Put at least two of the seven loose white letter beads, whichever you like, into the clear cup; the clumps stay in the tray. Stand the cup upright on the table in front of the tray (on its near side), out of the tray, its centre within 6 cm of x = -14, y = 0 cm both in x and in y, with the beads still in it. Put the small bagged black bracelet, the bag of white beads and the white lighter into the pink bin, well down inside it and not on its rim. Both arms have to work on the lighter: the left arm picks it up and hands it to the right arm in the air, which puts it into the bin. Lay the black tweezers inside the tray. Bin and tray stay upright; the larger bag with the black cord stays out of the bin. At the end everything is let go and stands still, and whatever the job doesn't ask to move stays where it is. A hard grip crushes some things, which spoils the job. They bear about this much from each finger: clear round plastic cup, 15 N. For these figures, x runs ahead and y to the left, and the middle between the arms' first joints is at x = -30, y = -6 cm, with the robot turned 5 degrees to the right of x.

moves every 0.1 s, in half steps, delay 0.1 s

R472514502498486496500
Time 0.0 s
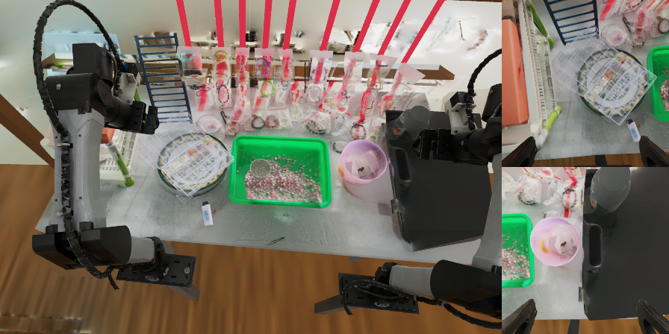C561 R609646342504588548600500491093 L432646360505589546599501488094

R446526505495472492500
R444526503495472492500
R438520503497468490500
R436518504501464488500
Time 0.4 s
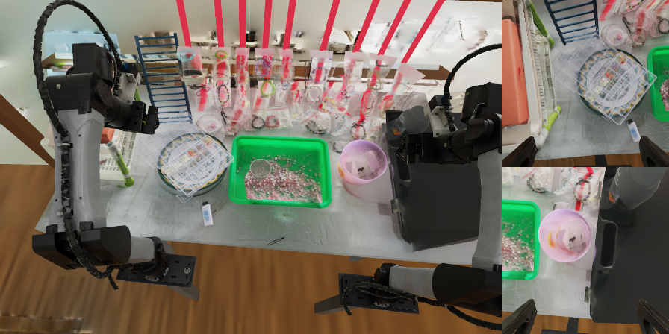C561 R602651343500590544600499503093 L432646360505589546599501488094

R444516503501468490500
R442520501499466490500
R438520505499464490500
R444518503499468490500
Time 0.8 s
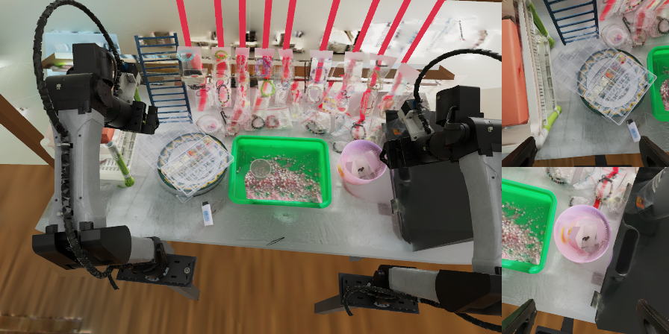C561 R592655344496591542598495520093 L432646360505589546599501488094

R440522503497466490483
R438528505497464488483
R444526507497468490491
R440532507495466490483
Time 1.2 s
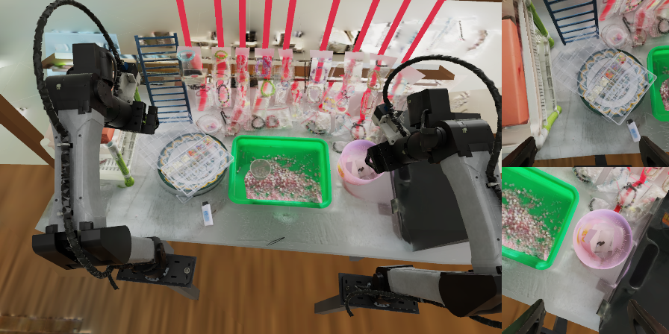C561 R581659344493592540592491538077 L432646360505589546599501488094

R437534509495464488483
R444530507495468490491
R440534507493464491483
R436534507493462489483
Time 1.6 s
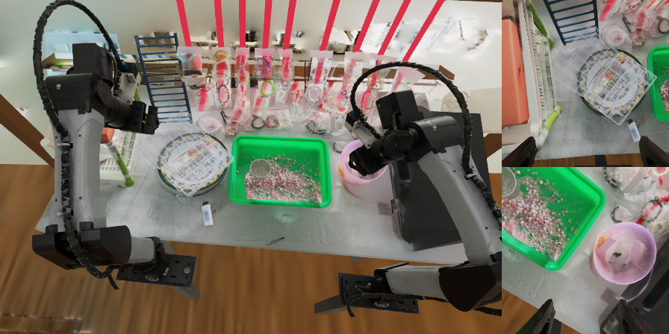C561 R571664345490593535583489554056 L432646360505589546599501488094

R444530505495468490491
R436532504495464490483
R436532505495462490483
R444528505495466490491
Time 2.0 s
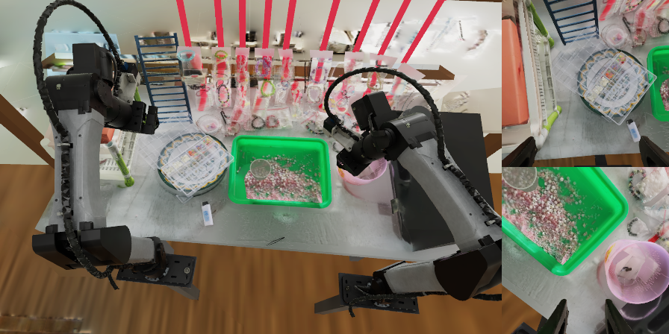C561 R561669346488594531572487568032 L432646360505589546599501488094

R438532505493464491500
R434526508495462490500
R440516507497466492500
R435516510499462492500
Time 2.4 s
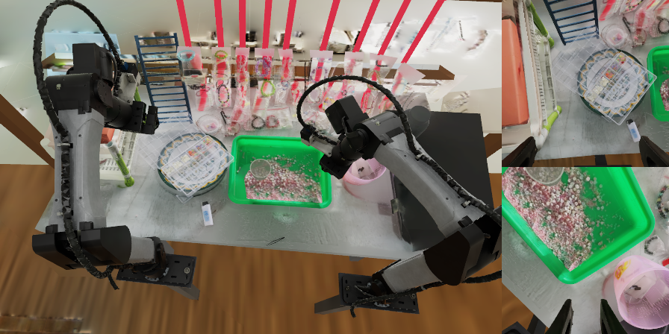C561 R552676347489597523558487580027 L432646360505589546599501488094

R431518510497460492500
R439514509497466494500
R437522509497462492500
R434526506495458492500
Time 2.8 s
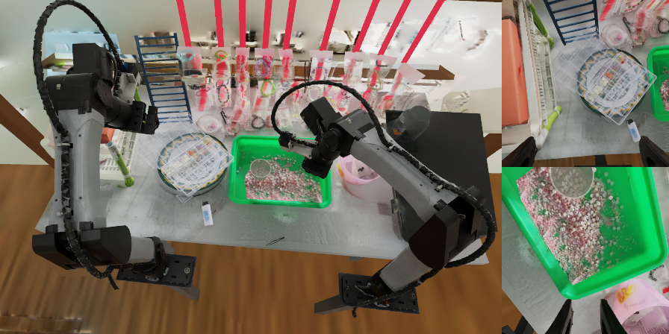C561 R542680348489598519543487590027 L432646360505589546599501488094

R444518505497464494500
R448530502495460492500
R454538500493456491500
R458546502491450489500
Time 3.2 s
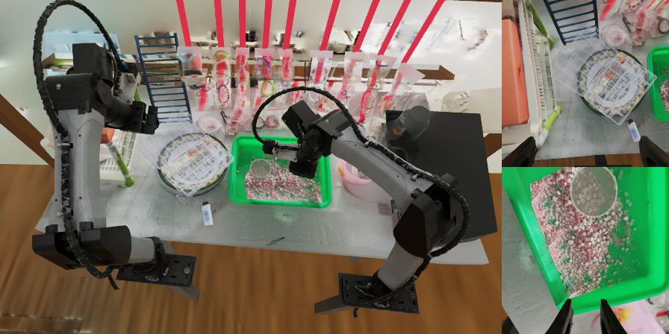C561 R534686349490598515525488596027 L432646360505589546599501488094

R466554497489446489500
R478556496489444489500
R485556493489442491500
R487556493489442491500
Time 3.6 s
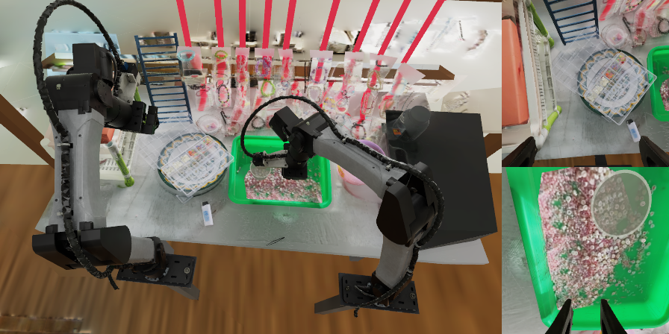C561 R530695350494599509502491600027 L432646360505589546599501488094

R491554489489448491500
R495552486487454491500
R496538482489466493500
R498534480489472493500
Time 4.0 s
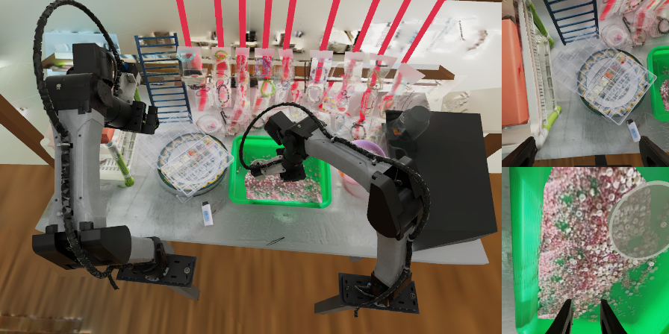C561 R529702352496600506479493598027 L432646360505589546599501488094

R500532480490476495500
R500532480487478493500
R502534480487478493500
R502534480487480493500
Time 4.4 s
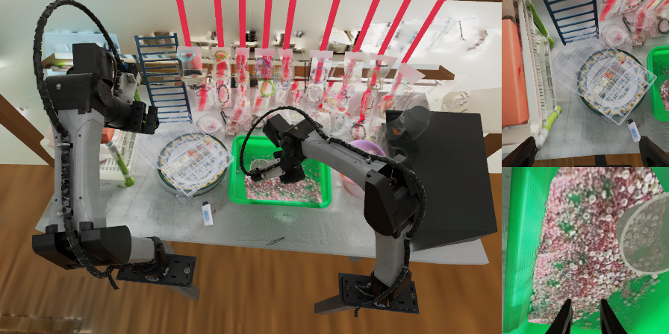C561 R528706352497600505470494595027 L432646360505589546599501488094

R502530480489480493500
R502530480487480493500
R504526480487484493500
R504520480489488493500
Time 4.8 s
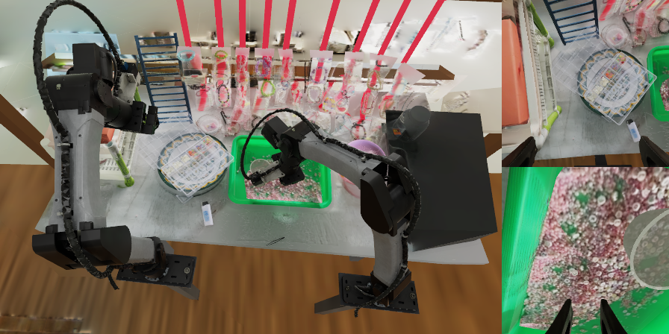C561 R528709352498600504463496593027 L432646360505589546599501488094

R504514480490492495500
R504510480492494495500
R504510480492494495500
R504510480492496495500
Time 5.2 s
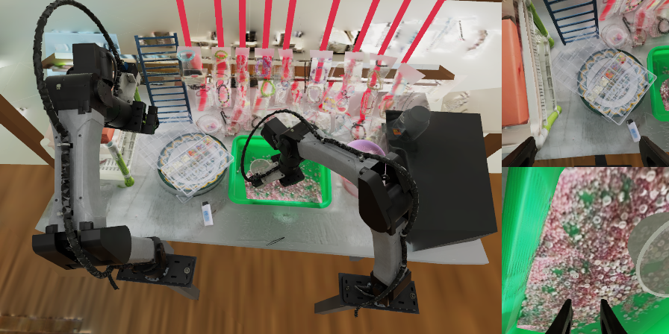C561 R528710352499600503461497592027 L432646360505589546599501488094

R506510481492496495500
R507508483492498495500
R507506485492498497500
R505502490
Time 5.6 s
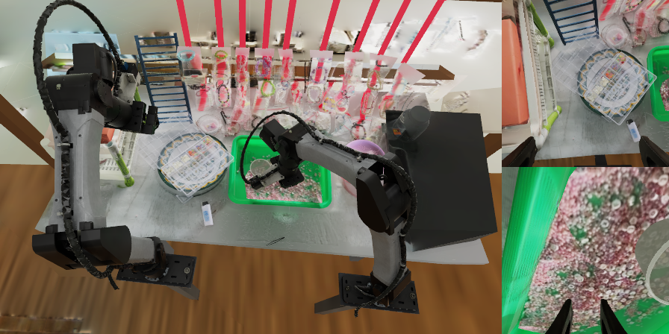C561 R528711350500600501459499591027 L432646360505589546599501488094

R501500494
hold
hold
hold
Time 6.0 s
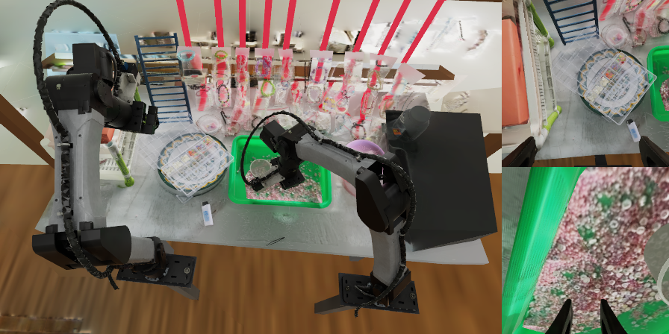C561 R529711349501600499459502591027 L432646360505589546599501488094

hold
R498504502
R498510500
R498514500
R496518502
R491518507
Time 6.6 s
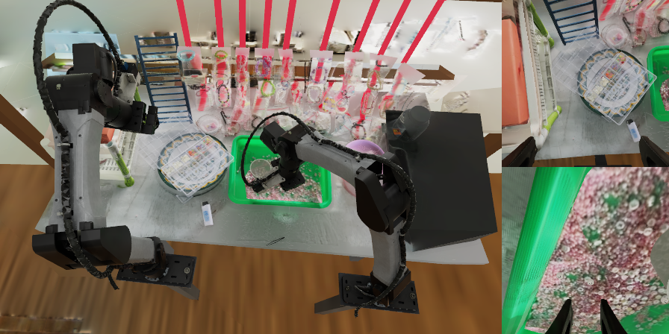C561 R529712348502600497459503591027 L432646360505589546599501488094

R489518507
R489518507
R489520507
R489516509504502504500
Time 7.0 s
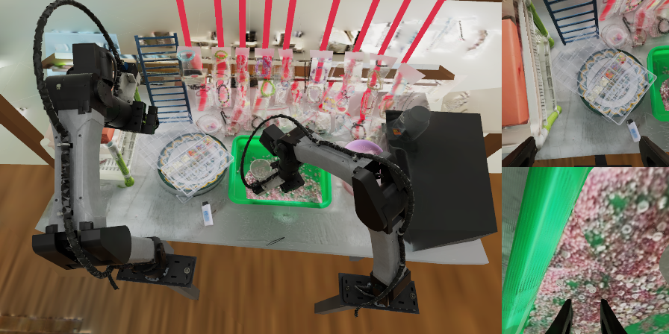C561 R529714348502600497458504591027 L432646360505589546599501488094

R491518509504502504500
R491518509504502504500
R491514509
R491516509
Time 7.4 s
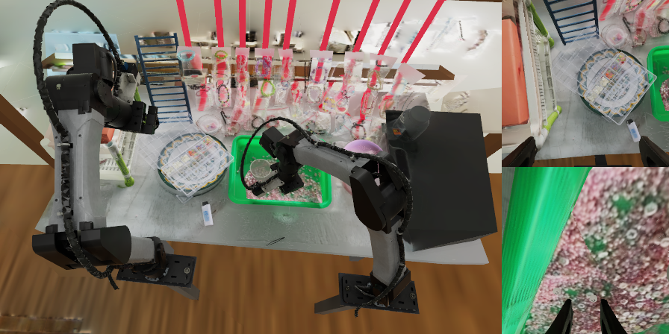C561 R529717348502600497458504591027 L432646360505589546599501488094

R491518509504502502500
R491518509
R500500500500500500500
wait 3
R500500500500500500478
